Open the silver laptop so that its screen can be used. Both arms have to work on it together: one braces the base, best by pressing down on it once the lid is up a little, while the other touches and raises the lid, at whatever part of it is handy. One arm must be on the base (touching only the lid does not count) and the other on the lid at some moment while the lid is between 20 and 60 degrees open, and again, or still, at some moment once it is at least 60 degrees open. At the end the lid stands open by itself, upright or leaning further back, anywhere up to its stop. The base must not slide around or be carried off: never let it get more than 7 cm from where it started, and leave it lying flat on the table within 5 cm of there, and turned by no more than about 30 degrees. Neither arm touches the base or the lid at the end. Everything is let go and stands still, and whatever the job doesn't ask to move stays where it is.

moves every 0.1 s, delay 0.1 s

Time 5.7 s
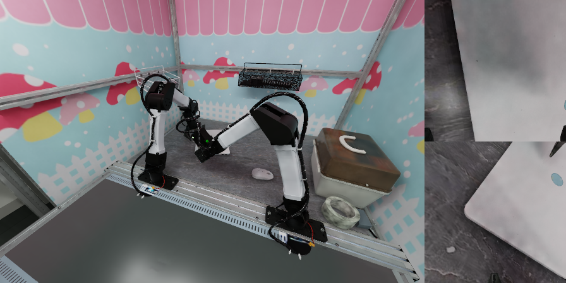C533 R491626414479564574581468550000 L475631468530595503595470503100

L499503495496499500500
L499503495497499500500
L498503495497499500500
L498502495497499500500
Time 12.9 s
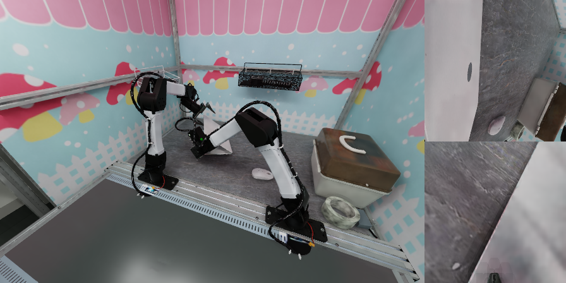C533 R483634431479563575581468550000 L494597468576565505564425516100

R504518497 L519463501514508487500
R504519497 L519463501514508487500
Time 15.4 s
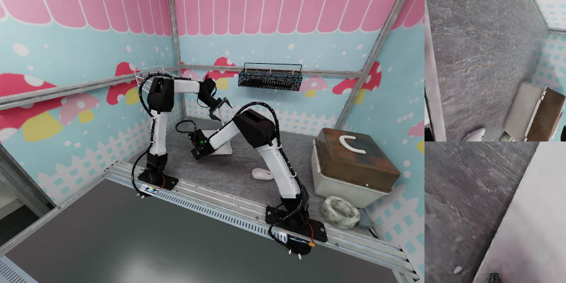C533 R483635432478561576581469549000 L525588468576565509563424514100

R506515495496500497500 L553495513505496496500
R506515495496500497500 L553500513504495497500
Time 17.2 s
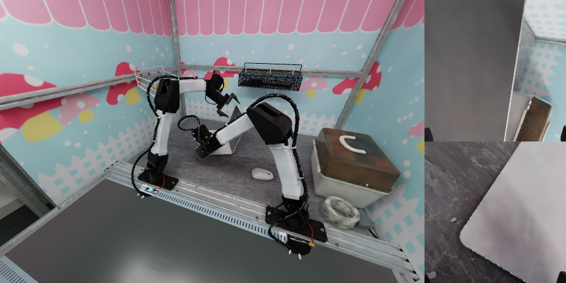C533 R491627421480566572579467552099 L530582471578561513560421514100

R507477489502501504500 L486490497
R509479488502501503500 L486486498
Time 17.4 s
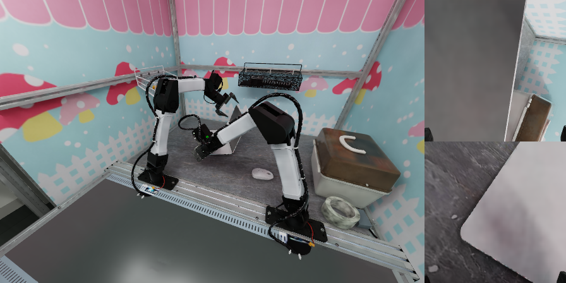C533 R493626419480567572579467552099 L529583470577563511561422516100

R507477490503501504500 L487482500503499500500
R505476491503501504500 L487477501505499500500
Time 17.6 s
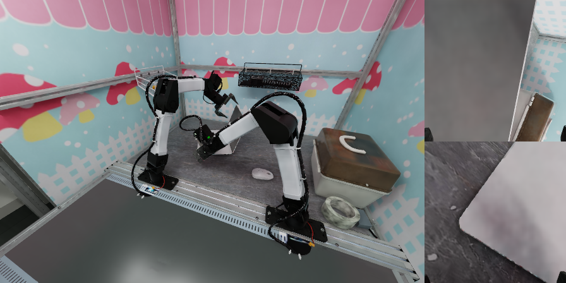C533 R494626418480567571579467553099 L528584470576564510562423517100

R505476492503502504500 L489474502506499499500
R504476493503502504500 L489472502506499499500
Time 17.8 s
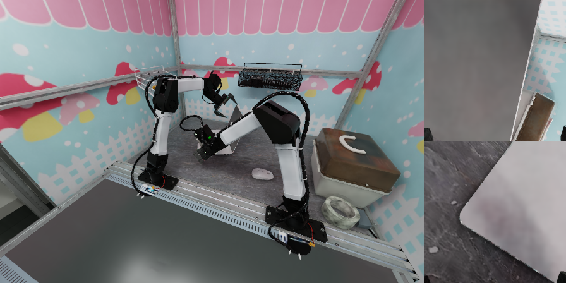C533 R494626417480567571579468553099 L527583469576564510562424517100

R505477493503502504500 L489472502506499498500
R506479494503502503500 L490476502505499499500
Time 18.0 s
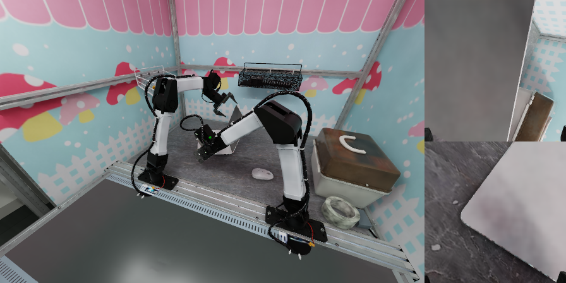C533 R495625416479567572579468553099 L526581469576564510562423516100

R505481496503502503500 L492479502505499499500
R503481498503502503500 L494480502505499499500
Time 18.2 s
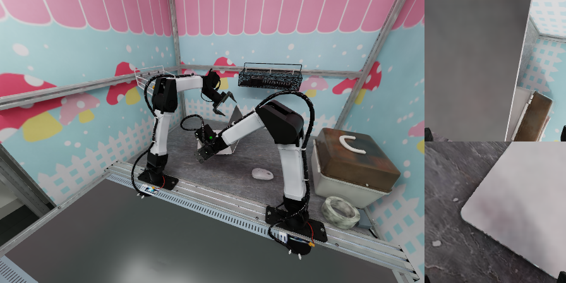C533 R495625415479567571579468553099 L526580469576564510562423517100

R502481498503502503500 L495482502505499499500
R502481499503502503500 L495483502505499499500
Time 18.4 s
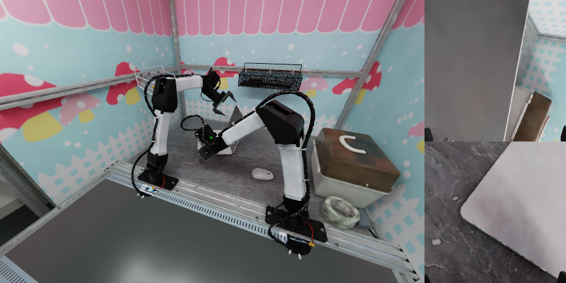C533 R495625415479567571579468553099 L526580469576564510562423517100

R502481499503502503500 L495483503506499499500
R502481499503502503500 L495482503506499498500
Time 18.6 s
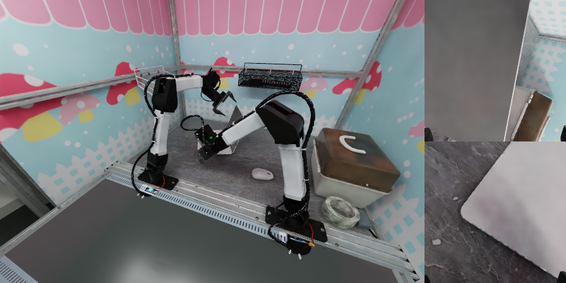C533 R495625415479567571579468553099 L526580469576564510562423517100

R502481499503502503500 L495482503506499498500
R502481499503502503500 L495483503505499499500
R502483499503502502500 L495483503505499499500
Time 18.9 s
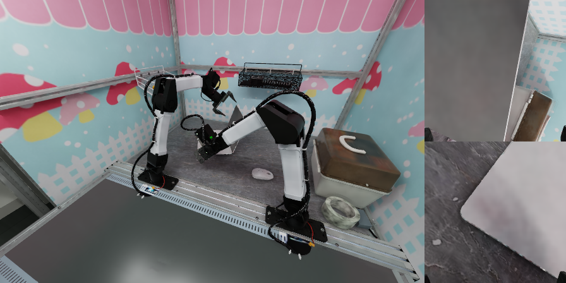C533 R495622415478565573580469552099 L526580469576564510562423517100

R502489499 L495483503506499499500
R502497500 L495483503506499499500
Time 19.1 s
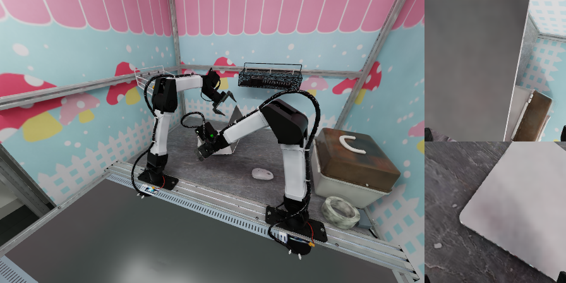C533 R495619415478564574580469551099 L526580469576564510562423517100

R502502499 L495483503506499499500
R502502500 L495483503505499499500
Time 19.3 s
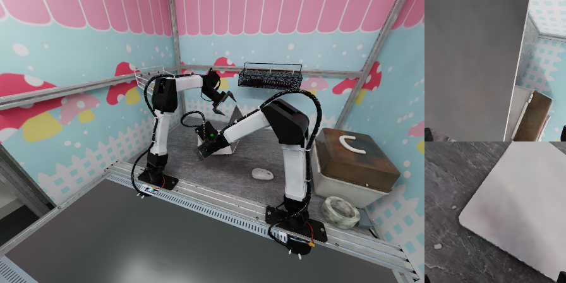C533 R495619415478564574580469551099 L526580469576564510562423517100

L495483503505499499500
L495483503505499498500
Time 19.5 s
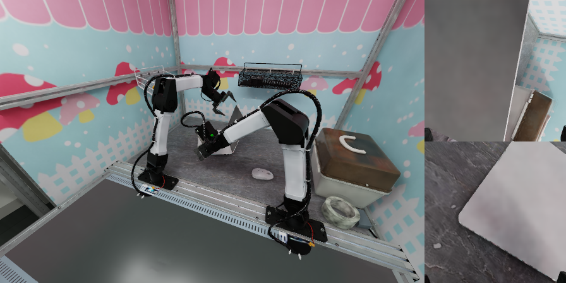C533 R495619415478564574580469551099 L525580469576564510562424517100

L496484504506499498500
L496484504506499499500
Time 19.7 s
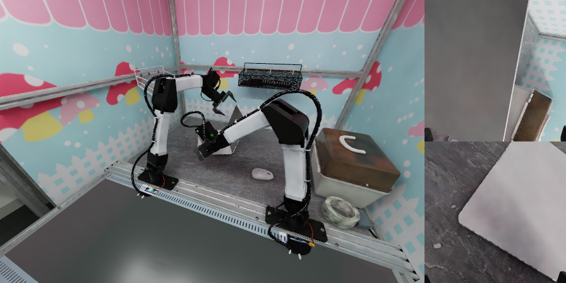C533 R496620415478564574580469551099 L526580469576564510562423517100

L495484504506498499500
L495484504506498499500
L495484504506498499500
L495484504506498499500
L495484504506498499500
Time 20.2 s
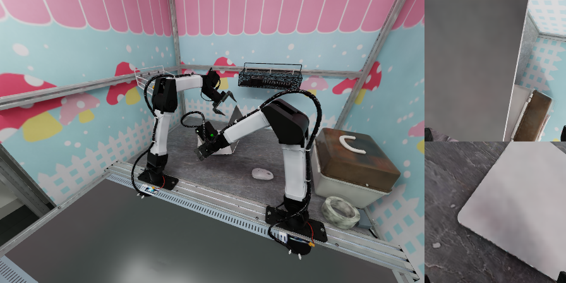C533 R496620415479564574580469550099 L525579469576564510562423516100

L496486504505499499500
L497490505504499499500
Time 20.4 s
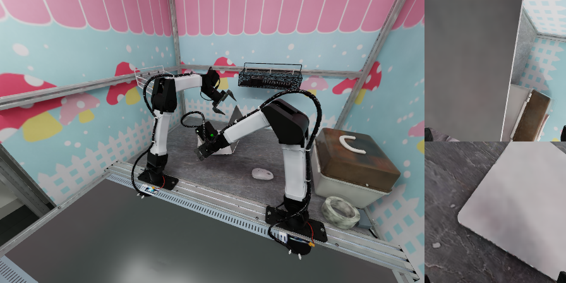C533 R496620415479564574580469550099 L525577469577563512561422515100

L498495505
L499499504
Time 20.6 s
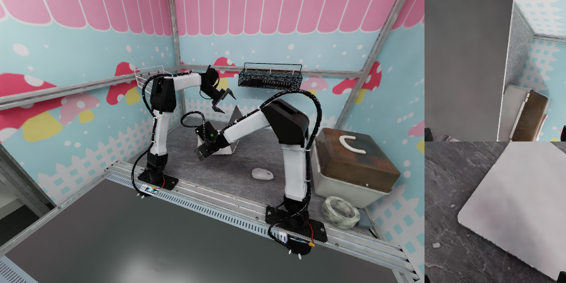C533 R496620415479564574580469550099 L524576469577562512561422514100

L500499503
L500499503
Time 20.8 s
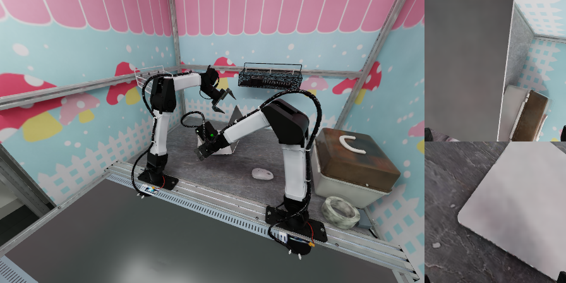C533 R496620415479564574580469550099 L524576469577562512561422514100

L500499503
L500499503
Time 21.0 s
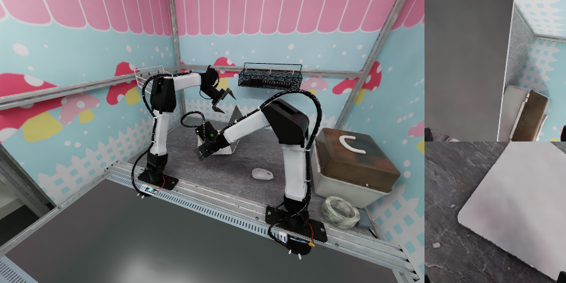C533 R496620415479564574580469550099 L524576469577562512561422514100

L500499503
L500499503
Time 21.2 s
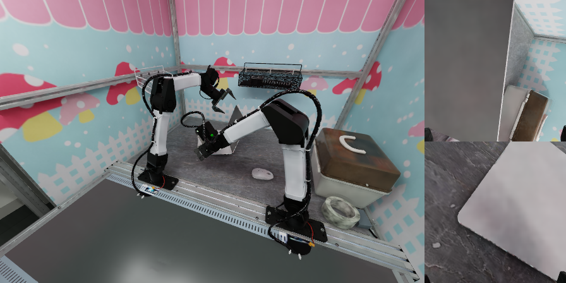C533 R496620415479564574580469550099 L524576469577563512561422514100

L500499503
L500499503
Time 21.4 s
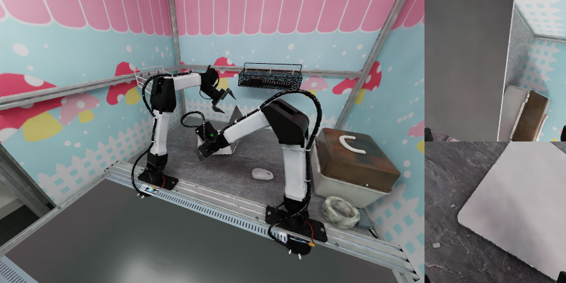C533 R496620415479564574580469550099 L524576469577563513561422514100

L500499503
L500499502
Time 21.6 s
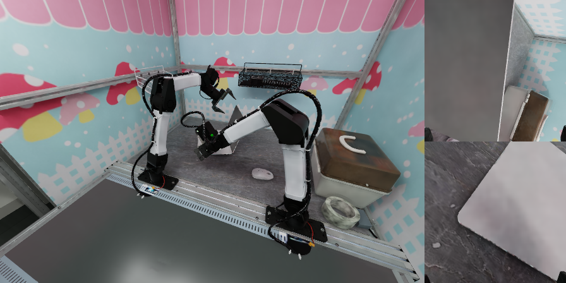C533 R496620415479564574580469550099 L524576469577563513561422514100

L500499502
hold
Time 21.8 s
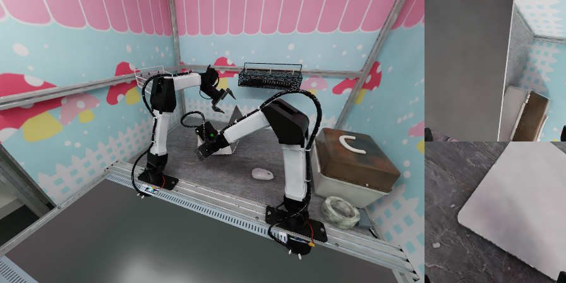C533 R496620415479564574580469550099 L524576470577563513561422514100

done
